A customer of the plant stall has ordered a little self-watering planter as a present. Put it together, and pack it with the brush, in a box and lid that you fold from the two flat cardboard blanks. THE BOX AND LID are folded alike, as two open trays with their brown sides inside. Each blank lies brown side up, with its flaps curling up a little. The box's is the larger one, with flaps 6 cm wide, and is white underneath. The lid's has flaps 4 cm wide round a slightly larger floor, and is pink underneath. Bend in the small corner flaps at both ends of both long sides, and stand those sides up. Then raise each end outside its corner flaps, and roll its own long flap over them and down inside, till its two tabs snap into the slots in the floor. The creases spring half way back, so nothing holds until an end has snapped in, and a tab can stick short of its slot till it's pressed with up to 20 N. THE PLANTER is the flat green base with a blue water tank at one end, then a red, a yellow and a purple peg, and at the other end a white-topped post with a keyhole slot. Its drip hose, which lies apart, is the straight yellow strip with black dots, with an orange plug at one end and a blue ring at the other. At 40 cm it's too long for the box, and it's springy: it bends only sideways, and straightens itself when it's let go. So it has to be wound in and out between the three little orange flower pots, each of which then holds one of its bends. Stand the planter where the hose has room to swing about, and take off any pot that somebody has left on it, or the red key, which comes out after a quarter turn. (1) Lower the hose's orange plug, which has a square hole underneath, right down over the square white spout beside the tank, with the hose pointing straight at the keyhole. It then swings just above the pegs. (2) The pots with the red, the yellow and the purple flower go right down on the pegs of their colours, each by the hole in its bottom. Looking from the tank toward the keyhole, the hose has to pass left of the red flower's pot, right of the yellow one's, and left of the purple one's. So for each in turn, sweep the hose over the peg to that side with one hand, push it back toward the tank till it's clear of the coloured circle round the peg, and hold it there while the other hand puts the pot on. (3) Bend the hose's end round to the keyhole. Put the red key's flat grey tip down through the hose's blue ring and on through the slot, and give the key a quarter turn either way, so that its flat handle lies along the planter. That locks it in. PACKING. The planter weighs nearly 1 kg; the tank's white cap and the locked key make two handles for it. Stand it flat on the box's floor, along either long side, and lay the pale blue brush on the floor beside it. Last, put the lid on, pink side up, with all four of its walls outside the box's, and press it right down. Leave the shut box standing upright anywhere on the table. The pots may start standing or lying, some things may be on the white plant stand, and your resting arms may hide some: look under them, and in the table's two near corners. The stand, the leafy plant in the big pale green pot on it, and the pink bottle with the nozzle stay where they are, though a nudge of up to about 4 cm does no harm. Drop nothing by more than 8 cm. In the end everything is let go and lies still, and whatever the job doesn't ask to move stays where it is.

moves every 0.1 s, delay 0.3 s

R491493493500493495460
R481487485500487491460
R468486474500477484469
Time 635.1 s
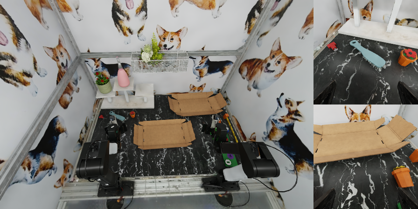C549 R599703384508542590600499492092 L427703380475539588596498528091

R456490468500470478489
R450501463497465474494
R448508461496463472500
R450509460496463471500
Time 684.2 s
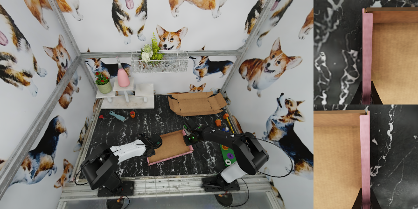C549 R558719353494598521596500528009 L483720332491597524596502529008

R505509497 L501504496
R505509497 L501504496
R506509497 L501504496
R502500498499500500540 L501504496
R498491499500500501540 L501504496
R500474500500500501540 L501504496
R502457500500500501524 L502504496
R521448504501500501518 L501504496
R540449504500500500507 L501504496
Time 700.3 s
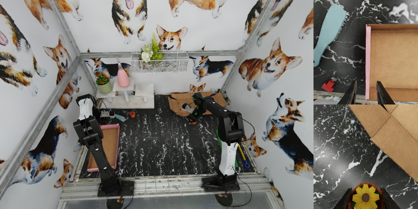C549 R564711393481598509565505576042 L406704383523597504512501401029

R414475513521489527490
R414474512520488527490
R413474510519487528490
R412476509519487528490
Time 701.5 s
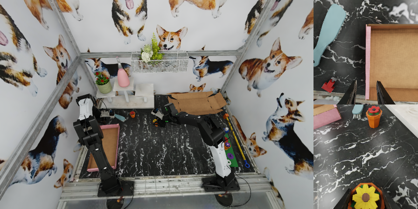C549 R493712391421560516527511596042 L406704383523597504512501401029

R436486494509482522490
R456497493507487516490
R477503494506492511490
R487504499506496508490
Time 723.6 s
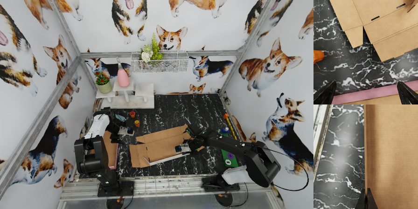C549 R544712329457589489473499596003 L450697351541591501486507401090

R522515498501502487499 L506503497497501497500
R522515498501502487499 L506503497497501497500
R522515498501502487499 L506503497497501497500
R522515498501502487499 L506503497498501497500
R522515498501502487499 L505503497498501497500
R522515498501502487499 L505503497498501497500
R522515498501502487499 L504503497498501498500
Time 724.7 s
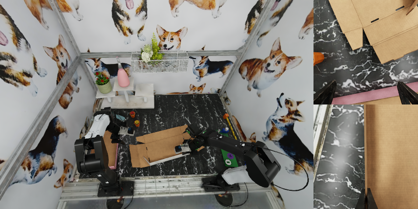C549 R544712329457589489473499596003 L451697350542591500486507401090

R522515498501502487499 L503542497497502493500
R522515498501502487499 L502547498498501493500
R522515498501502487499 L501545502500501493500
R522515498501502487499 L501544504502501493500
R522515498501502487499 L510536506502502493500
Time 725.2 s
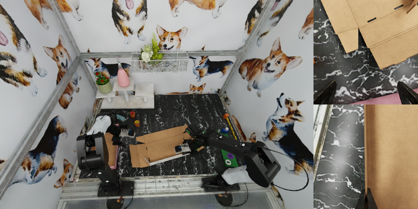C549 R544712329457589489473499596003 L452705349546589496485503401090

R522515498501502487499 L517528507502504494500
R522515498501502487499 L525516509503505496500
R522515498501502487499 L530510508502505497500
R522515498501502487499 L531506507501504497500
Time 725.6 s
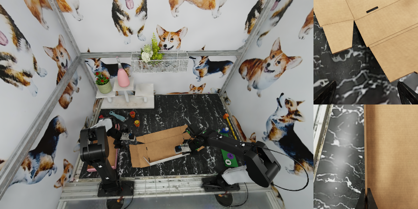C549 R544712329457589489473499596003 L452717350550586494484502401090

R522515498501502487499 L530505507499503498500
R522515498501502487499 L528504505499502498500
R522515498501502487499 L527502503
R522515498501502487499 L520501495501499497500
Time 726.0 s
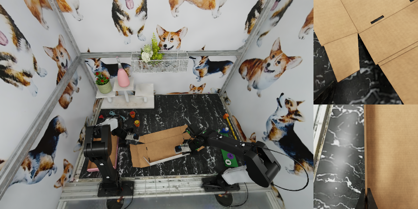C549 R544712329457589489473499596003 L461720352551586492477505403090

R522515498501502487499 L514500489502497497500
R522515498501502487499 L510496483505496496500
R522515498501502487499 L509490483509495496500
R522515498501503487499 L511488479508498495500
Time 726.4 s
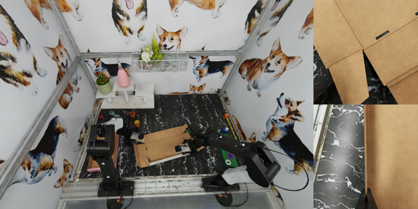C549 R544712329457589489473499596003 L468721352551586491474506404090

R522515499501503487499 L514489477506501495500
R522515499501503487499 L516491475504503494500
R522515499501503487499 L518492472503504494500
R522515499501503487499 L515496478499504494500
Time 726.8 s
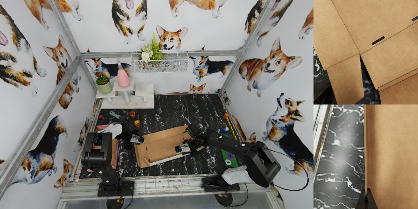C549 R544712328457589488472499596003 L469717349551586503477517404090

R522515499501503487499 L512500487496503495500
R522515499501503487499 L506505502493502496500
R522515499501503487499 L502507512491502497500
R522515499501503487499 L499507521492502498500
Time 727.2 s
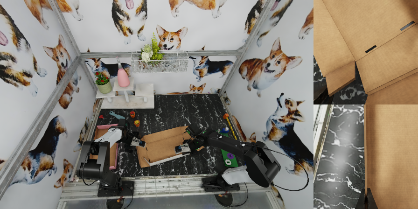C549 R544712328457589488472499596003 L471715344552585506474523406090

R522515499501503487499 L497507525493502499500
R521515499501503487499 L495507525494502500500
R521515498501502487499 L494508523493502500500
R521515498501502487499 L495506512494502500500
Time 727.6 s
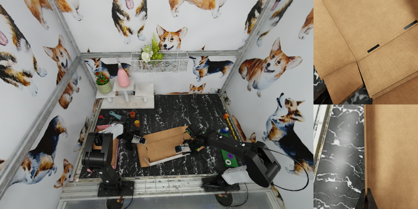C549 R544712329457589489472499596003 L471717349553585497473514405091

R521515498501502487499 L496505502496501500500
R521515498501502487499 L498503494496501500500
R521515498501502487499 L498503493497501500500
R521515498501502487499 L498503495
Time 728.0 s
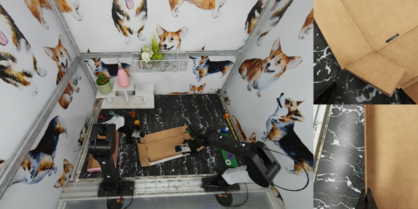C549 R544712329457590489473499596003 L470719357553585493471510405091

R521515498501502487499 L498503496
R521515498501502487499 L498503497
R522515498501502487499 L498503497
R521515498501502487499 L498503497
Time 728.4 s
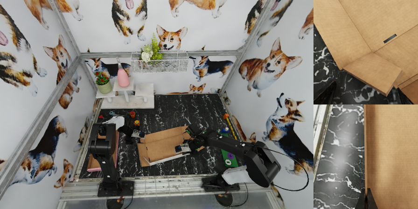C549 R544712329457590489473499596003 L470719356553585492471509405091

R521515498501502487499 L498503497
R521515498501502487499 L499503497
R521515498501502487499 L499503497
R522515498501502487499 L499503498
R521515498501502487499 L499503498
R521515498501502487499 L499503498
R521515498501502487499 L499503498
R521515498501502487499 L499502498
R521515498501502487499 L499502498
R521515498501502487499 L499502498
R521515498501502487499 L499502498
R521515498501502487499 L499502498
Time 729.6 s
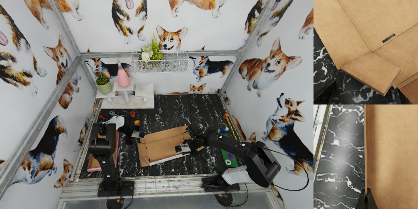C549 R544712329457590489473499596003 L469719356553585491470508405091

R521515498501502487499 L500502498
R521515498501502487499 L500502498
R521515498501502487499 L500501498
R521514498501502487499
R521515498501502487499
R521515498501502487499 L507502502498507502500
R521515498501502487499 L513504505496514505500
R521515498501502487499 L515504502497516505500
R521515498501502487499 L514502492498515505500
R521515498501502488499 L510498483500510502500
R521515498501502488499 L508496481502506500500
R521515498501502488499 L506492479504503498500
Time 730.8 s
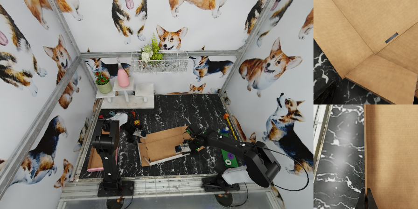C549 R544712329457590489473499596003 L472721358548586483460504408091

R521515498501502487499 L506487482508502497500
R521515498501502488499 L508484484509502496500
R521515499501502488499 L509485482508502496500
R521515498501502488499 L510488481506503496500
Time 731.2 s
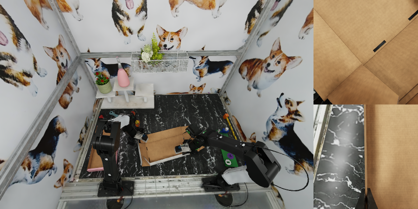C549 R544712329457590489473499596003 L474721352547586480455504411091

R521515499501502488499 L510490480504504496500
R521515499501503488499 L511492480502504497500
R521515499501503488499 L511493478501504497500
R521515499501503488499 L510494481500504497500
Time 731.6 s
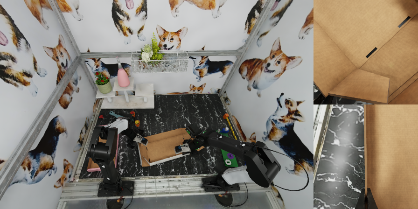C549 R544712329457590489472499596003 L475718348548587486454512412091

R521515499501503488499 L509494484499503497500
R521515499501503488499 L508495489499502497500
R521515499501503488499 L508495490499502497500
R521515499501503488499 L508495490499502497500
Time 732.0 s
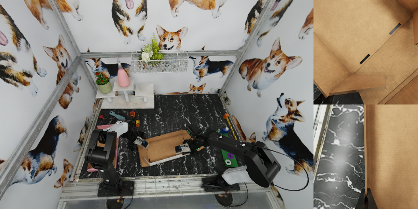C549 R544712328457590489472499596003 L476717344547587487452513413091

R521515499501503488499 L508495490499502497500
R521515499501503488499 L508495490499502497500
R521515499501503488499 L508495490499502497500
R521515499501503488499 L507496491499501497500
R521515499501503488499 L506496494499501497500
R521515499501503488499 L505497495499500497500
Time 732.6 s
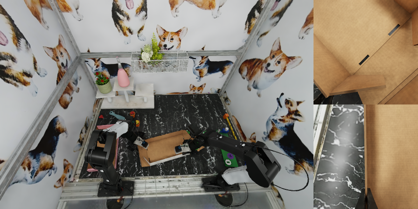C549 R544712328457590489472499596003 L476717343547587487451513414091

R521515499501503488499 L505498495498500497500
R521515499501503488499 L505498495498500497500
R521515499501503488499 L505498495498500497500
R521515499501503488499 L505498495498500497500
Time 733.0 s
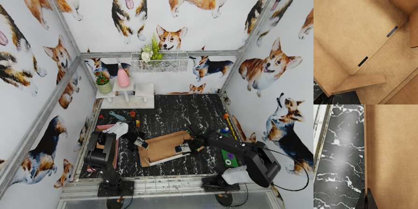C549 R544712328457590489472499596003 L477716343548587487451514414091

R521515499501503488499 L505498495498500497500
R521515499501503488499 L505498495498500497500
R521515499501503488499 L505498495498500498500
R521515499501503488499 L505498495498500498500
R521515499501503488499 L505498496498500498500
R521515499501503488499 L504498497498500498500
R521515499501503488499 L504498497498500498500
R521515499501503488499 L506496493495498500500
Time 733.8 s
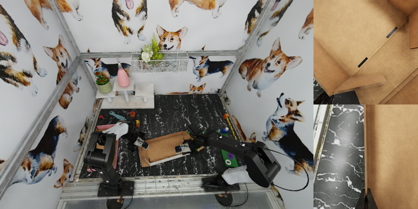C549 R544712328457590489472499596003 L477716342548587487451515414091

R521515499501503488499 L509493489492496502500
R521515499501503488499 L511492489490489505500
R520515499501503488499 L511491490489482507500
R519515500501503488499 L511492492488477508500
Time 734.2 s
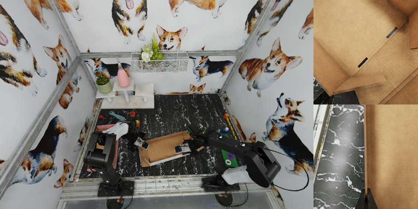C549 R544712328457590489472499596003 L477716342547587487451514414091

R519515501501504489499 L510493493488474509500
R519514501501504489499 L508494496487476512500
R519514501501504489499 L506494498486479515500
R519515501501504489499 L504493502484482518500
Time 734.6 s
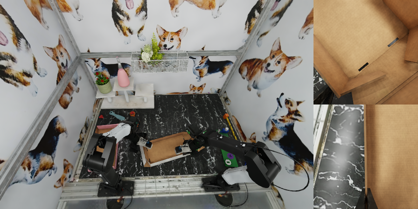C549 R545712328458590488471499596003 L480714340544589487463505407091

R519515501501504489499 L502494504482484520500
R519515501501504489499 L500494505480487519500
R519514501501504489499 L498493505480488518500
R519515501501504489499 L497492505478490516500
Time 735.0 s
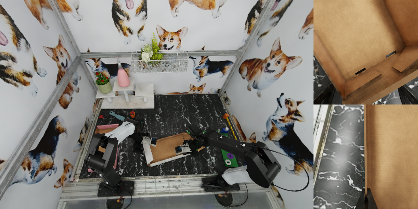C549 R545712328458590488471499596003 L484711338536591481480488403091

R519515501501504489499 L496491505477492514500
R519514501501504489499 L499494504485488515500
R519515501501504489499 L501498503493483516500
R519515501501504489499 L503502502503482518500
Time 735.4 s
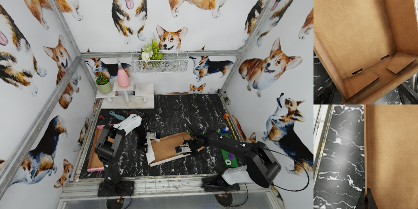C549 R545712328458590488471499596003 L486709340527589464492465407091

R519515501501504489499 L505505503510484519500
R519514501501504489499 L503508506516486520500
R519515501501504489499 L502509509520488520500
R519515501501504489499 L498508515516482516500
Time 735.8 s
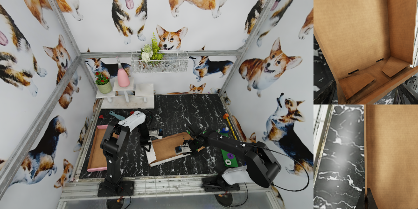C549 R545712328458590488471499596003 L489708339522589459509457410091

R519515501501504489499 L494507519512477512500
R519514501501504489499 L488506521508472508500
R519514501501504489499 L483504522507470507500
R519514501501504489499 L479502521506469507500
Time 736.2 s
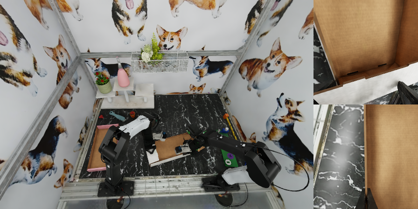C549 R545712328458590488471499596003 L491709338511595472524470408091

R519515501501504489499 L478501520506468507500
R519514501501504489499 L480501518505468507500
R519515501501504489499 L481501516505468506500
R519515502501505489499 L482501514505468506500
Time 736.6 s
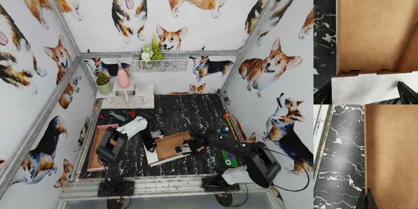C549 R545712328458590488471499596003 L489710340515596477547473416091

R519515502501505489499 L483501512505468506500
R519515502501505489499 L484501510504468507500
R519514502501505489499 L484501509504467507500
R519514502501505489499 L484502507504467506500
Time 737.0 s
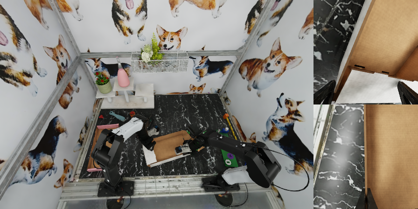C549 R545712328458590488470499595003 L486710341519597482568474432091

R519514502501506489499 L483502503504466505500
R519514503501507488499 L485502499504466504500
R518515503501507488499 L486503497504466503500
R518515504501508489499 L488504494504466502500
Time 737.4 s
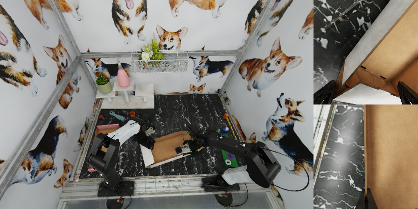C549 R545712327458590487468499595003 L485709340522597490584476452091

R519514506501509489499 L490504493503466501500
R519515506501510489499 L492504492503467501500
R519515508501511489499 L493504491502467500500
R518515509501512489499 L494505489501466499500
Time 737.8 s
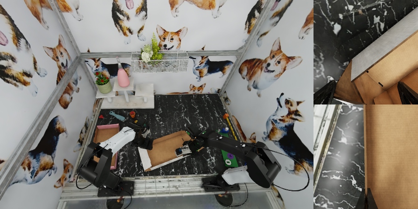C549 R545712326459590486465499594003 L482709338525597502594476475091

R518515510501513489499 L495505488501466498500
R517514511501514489498 L496505491499473499500
R516514513502514489498 L498504495497481499500
R516514514502515489498 L499504498496487499500
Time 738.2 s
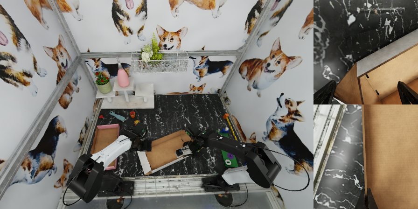C549 R545712324460590484462500592003 L481709335524596516597476499091

R516514514502515489498 L500505497496491499500
R516514514502515489498 L500505497496493499500
R516514514502515490498 L500505496496494499500
R516514514502515489498 L500505496496495499500
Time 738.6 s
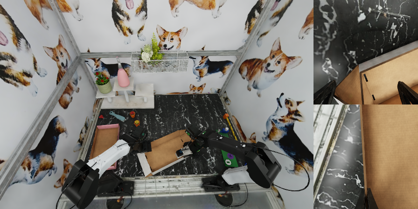C549 R545712324461590483461500592003 L480709334522595521596475513091

R516514514502515489498 L500505496496495499500
R516514514502515490498 L499503503496496499500
R516514514502515490498 L497502509496496499500
R516514514502515489498 L496500516496496499500
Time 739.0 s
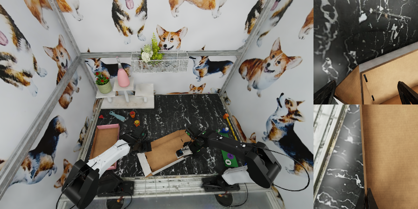C549 R545712324461590483461500592003 L480709334522595521596475514091

R516514514502515489498 L496497521498497499500
R516514514502515490498 L496493527
R516514514503514490498 L494492531502498501500
R516514514503513490498 L493490534503498502500
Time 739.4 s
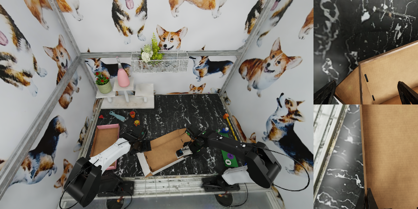C549 R545712324461590483462501592003 L479710335523596517595474516091

R516514513503512490498 L492489535505498502500
R517514512503511490498 L490480534505503505500
R517514511503510490498 L489471533506508508500
R517514510503508490499 L486466533506513510500
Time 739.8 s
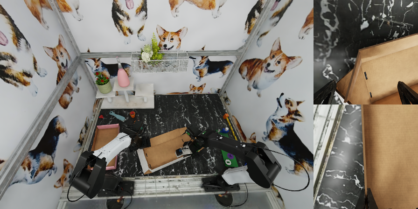C549 R545712325460590484465501594003 L479709339525596513595473518091

R517514509503507490499 L482466533507516512500
R517514508503506490499 L478477527510524511500
R517514508503506490499 L477486522513531510500
R518514508503506490499 L476493520515537508500
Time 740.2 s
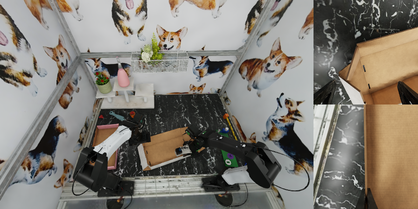C549 R545712325460590485468501595003 L479701345525596511596474508091

R518514508503506490499 L478492523517540507500
R518514508503506490499 L479491525519542505500
R517514508503506490499 L480490526521544504500
R517514508503506490499 L481491526521544504500
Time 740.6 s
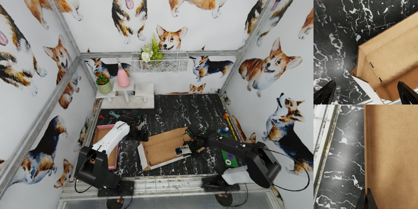C549 R545712326460590485468501595003 L475697346525597507595478478091

R518514508503506490499 L482491525522545504500
R517514508503506490499 L483493523521545501500
R518514508503506490499 L483495521520544499500
R518514508503506490499 L484497519519544497500
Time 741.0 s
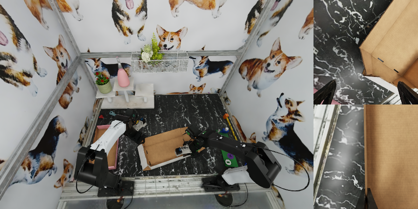C549 R545712326460590485469501595003 L471697347529596507577481439091

R518514508503506490499 L486500516518545496500
R518514508503506490499 L487503514517545495500
R518514508503506490499 L487504513517545494500
R517514508503506490499 L487504511517545494500
